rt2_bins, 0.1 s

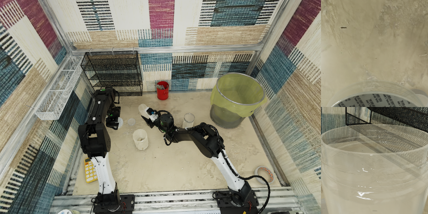R 473 153 107, 68 73 -6, 73 -67 18, 53. L 407 328 121, -2 0 -100, 100 3 -2, 84. Camera -109 59 905, 62 0 -78, -3 -100 -2

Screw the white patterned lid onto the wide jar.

0 128 128 122 132 131 128 220 128 128 129 128 128 128 136
